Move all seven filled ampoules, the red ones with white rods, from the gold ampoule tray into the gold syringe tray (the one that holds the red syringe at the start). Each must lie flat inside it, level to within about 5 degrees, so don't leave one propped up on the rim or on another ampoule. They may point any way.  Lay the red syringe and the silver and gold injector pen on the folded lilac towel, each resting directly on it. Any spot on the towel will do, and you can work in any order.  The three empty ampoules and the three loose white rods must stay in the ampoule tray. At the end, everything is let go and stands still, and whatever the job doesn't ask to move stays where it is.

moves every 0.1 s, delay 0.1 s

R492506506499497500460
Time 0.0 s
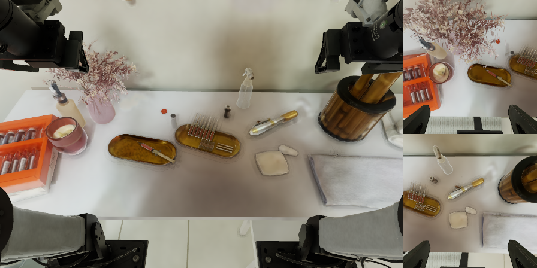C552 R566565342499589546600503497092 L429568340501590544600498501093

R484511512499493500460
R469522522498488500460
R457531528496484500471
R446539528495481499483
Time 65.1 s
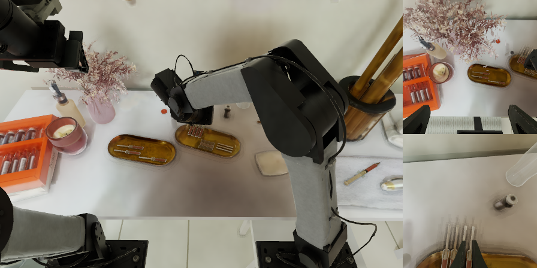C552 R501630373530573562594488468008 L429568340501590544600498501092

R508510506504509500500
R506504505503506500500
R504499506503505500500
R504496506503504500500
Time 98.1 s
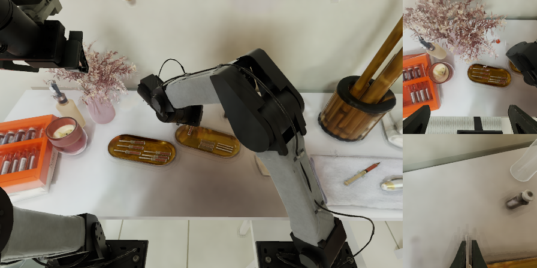C552 R494633377537570561590488458008 L429568340501590544600498501092

R500509500498498497500
R499508501499498498500
R498502501
R498500502
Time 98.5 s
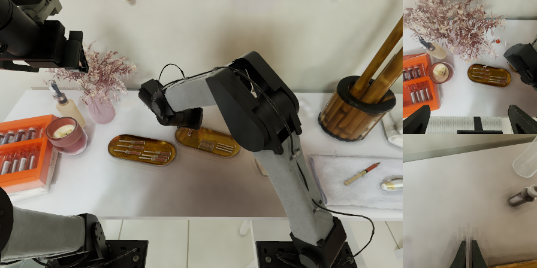C552 R495637377539571559590485459008 L429568340501590544600498501092

R498499501
R499499501
R499499501
R499499501
R498499501
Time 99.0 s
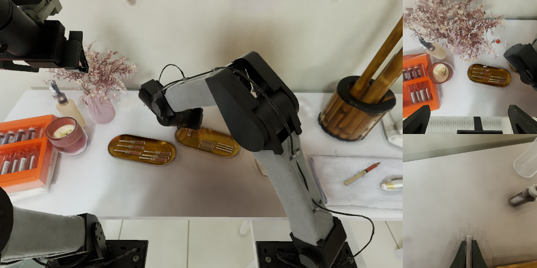C552 R494637377538571560590485459008 L429568340501590544600498501092

R499499501
hold
hold
hold
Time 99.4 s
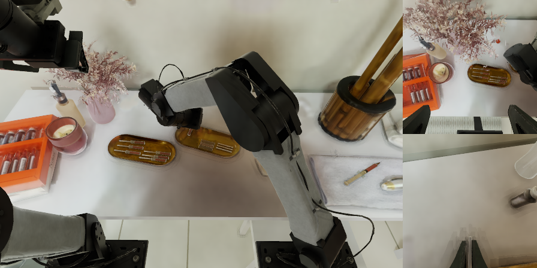C552 R494637377538570560590485460008 L429568340501590544600498501092

hold
R500499500500500500492
R500499500500500500492
hold
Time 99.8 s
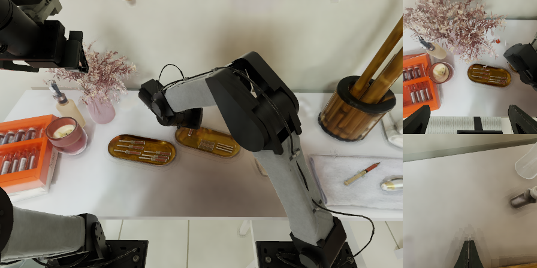C552 R494637377538570560590485460003 L429568340501590544600498501092

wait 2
R498488502502500502498
R497477503504500504498
R495466505506500506498
R494454506508500508498
R484447503504489508498
R475446500499478508498
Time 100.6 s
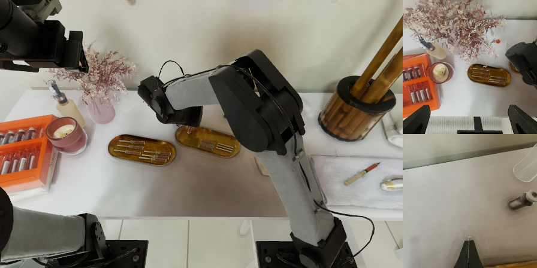C552 R493632378536570562591488460003 L429568340501590544600498501092

R465457491492461504498
R459469481487449500498
R458484469485440495498
R458493462486436493498
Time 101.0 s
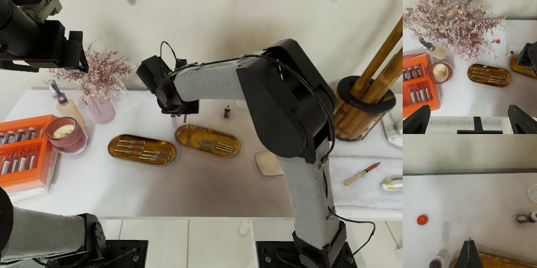C552 R484621375508575565599490500003 L429568340501590544600498501092

R456501456489433493498
R454504452492431495498
R451507450497432497498
R448508449500433500498
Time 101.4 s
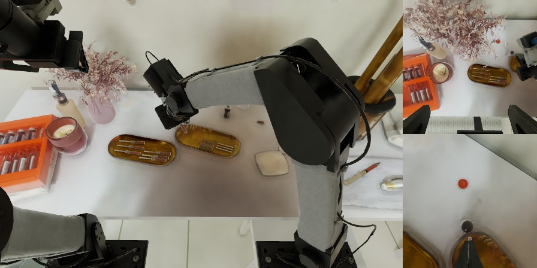C552 R476627362478583552580485558003 L429568340501590544600498501092

R448508452502440502498
R448507455503445504498
R456508467503458505498
R465515475500468503498
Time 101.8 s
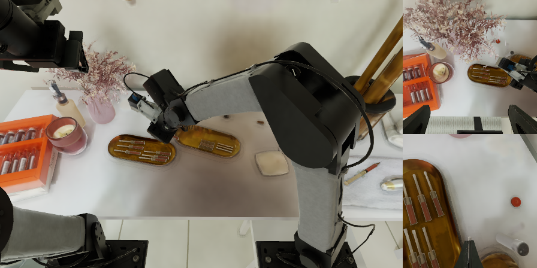C552 R463630353454580539542481589003 L429568340501590544600498501092

R478520480497479501498
R484516484496487501498
R485507488497491502498
R486504489497493503498
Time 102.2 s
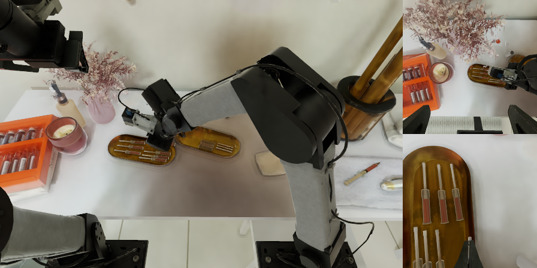C552 R462637350453582531530482594003 L429568340501590544600498501092

R487504490497494503498
R487504490496495503498
R488503490496495503498
R488503490496495503498
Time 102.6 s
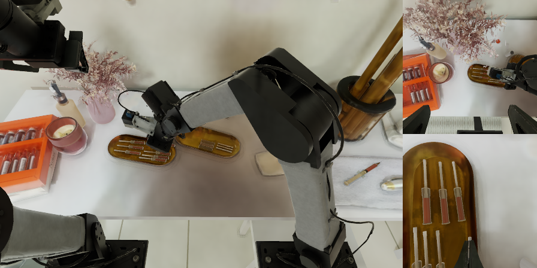C552 R462638349453583531528481594003 L429568340501590544600498501092

R488503490496495503498
R488503490496495503498
R488503490496495503498
R489503490496496502498
R490503490496496502498
R490503491496496502498
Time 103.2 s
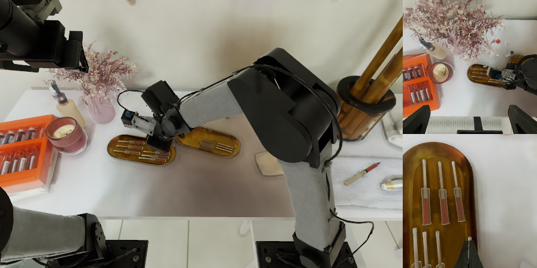C552 R461638349452582530527482594003 L429568340501590544600498501092

R493503491497497502498
R496503493497498501498
R499499498
R501494503
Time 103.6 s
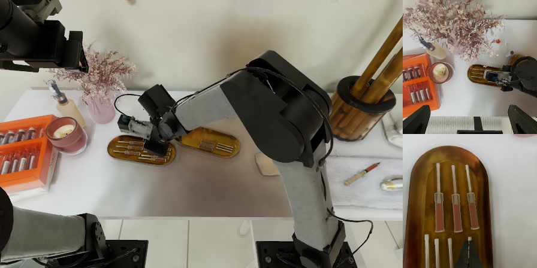C552 R459640346450583524523486596003 L429568340501590544600498501092

R502494504
R502494504
R502494504
R501494504
R501494503
R500494502
R500494502
R500494502
R500495502
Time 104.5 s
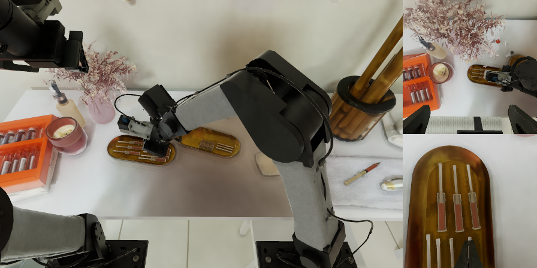C552 R459640346450583524524487596003 L429568340501590544600498501092

R499495502
R500495502
R500497502
hold
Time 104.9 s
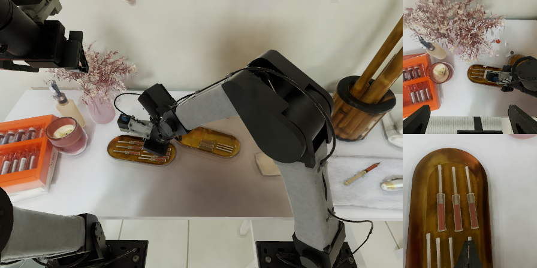C552 R459639346450583525524486596003 L429568340501590544600498501092

hold
hold
R500501500500500500514
R500501500500500500507
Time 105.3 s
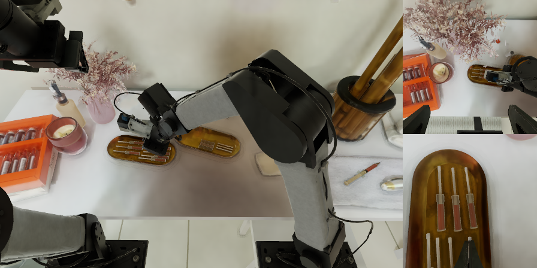C552 R459639346450583525524485596006 L429568340501590544600498501092

hold
hold
hold
hold
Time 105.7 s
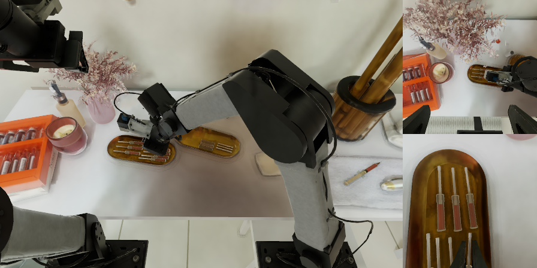C552 R459639346450583525524485596008 L429568340501590544600498501092

hold
R498491501502500502500
R497481503503500503500
R496471503504500505500
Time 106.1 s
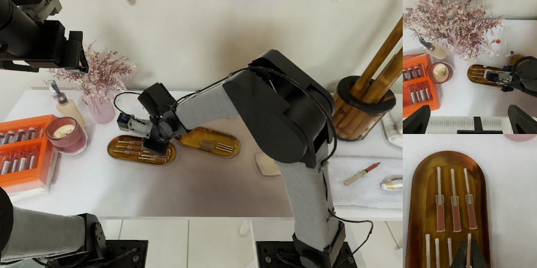C552 R458638347449582526524484596008 L429568340501590544600498501092

R496465503505500506500
R505463502501497505500
R514464500497494503500
R526466503492491502500
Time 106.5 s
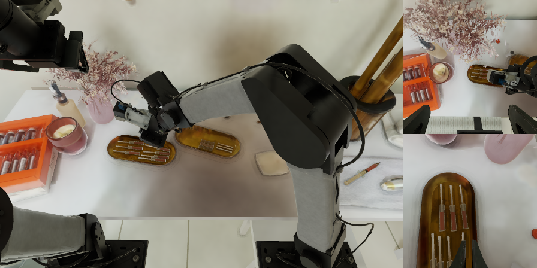C552 R460627347446580527525484596008 L429568340501590544600498501092

R530463509490489504500
R525463511491488507500
R520465508492488508500
R511471502494488508500
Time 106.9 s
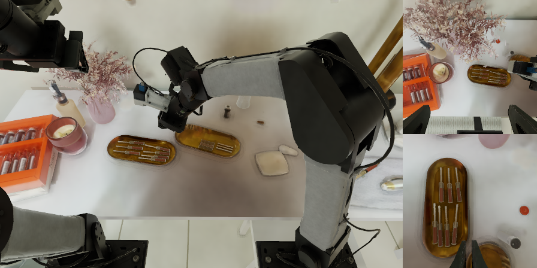C552 R472620351446583516522496597008 L429568340501590544600498501092

R507474499495489509500
R500480499498491508500
R496484499500493506500
R494488498500495505500
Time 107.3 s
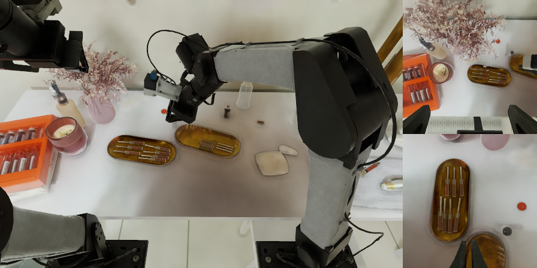C552 R477615351442581507516503599008 L429568340501590544600498501092

R495490498500496504500
R495491498500496504500
R496491499501496503500
R496492499501497503500
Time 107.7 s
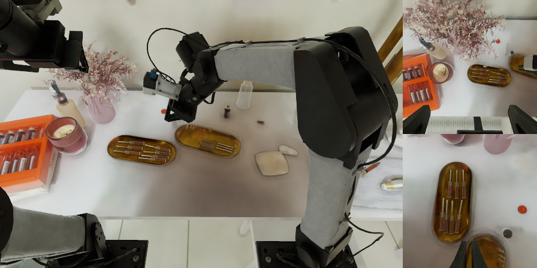C552 R476613351440580506514504599008 L429568340501590544600498501092

R498495500
R499497500
hold
hold
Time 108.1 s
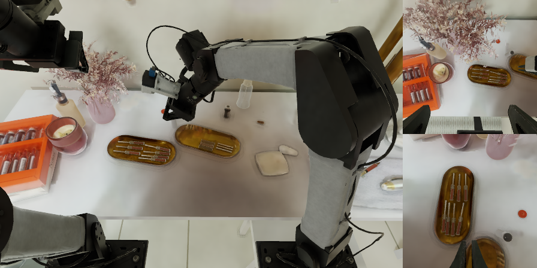C552 R475612351439579505512504599008 L429568340501590544600498501092

hold
hold
R501500500500501500540
R501500500500501500540
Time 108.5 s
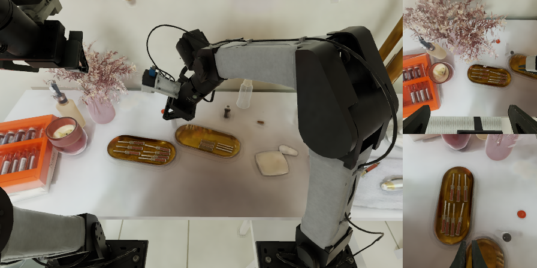C552 R475612351438579505512503599029 L429568340501590544600498501092

R501501500500501499540
R501503500499500499540
R501503500499500499532
R500503500499500499513
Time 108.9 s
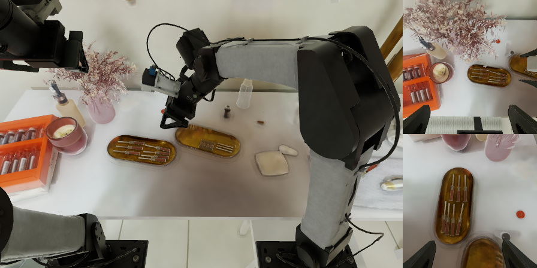C552 R475611351438578505512503599089 L429568340501590544600498501092

R500503501
R500503500
R500503500
R500503500
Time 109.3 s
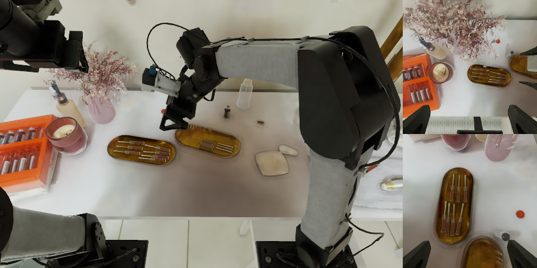C552 R475611351438578505512503599091 L429568340501590544600498501092

R500503501
R500503501
R500504500
R500505500
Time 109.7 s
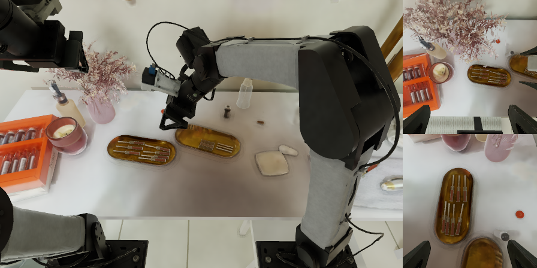C552 R475611351438578505512503599091 L429568340501590544600498501092

R500505500
R500505500
R500505500
R500504500
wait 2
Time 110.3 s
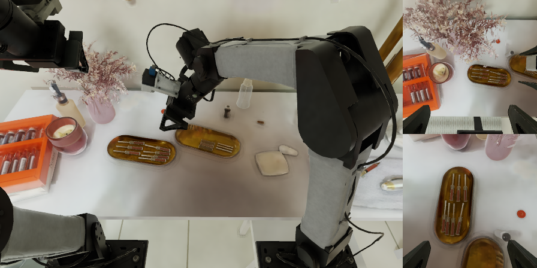C552 R475612351439579505512504599091 L429568340501590544600498501092

hold
hold
hold
hold
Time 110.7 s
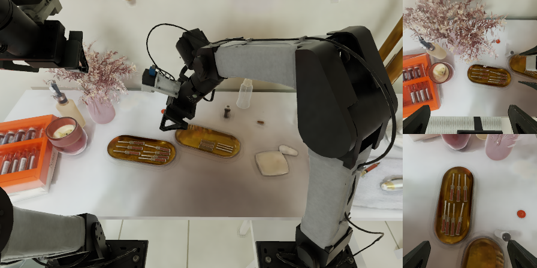C552 R475612351439579505512504599091 L429568340501590544600498501092

hold
hold
hold
hold
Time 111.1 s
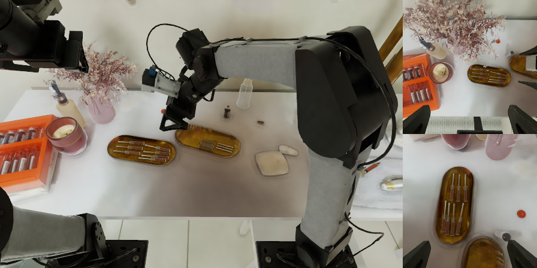C552 R475612351439579505512504599091 L429568340501590544600498501092

hold
hold
hold
hold
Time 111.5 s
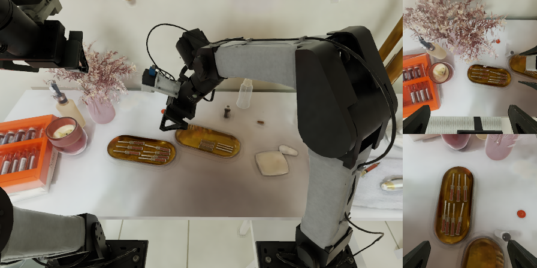C552 R475612351439579505512504599091 L429568340501590544600498501092

done
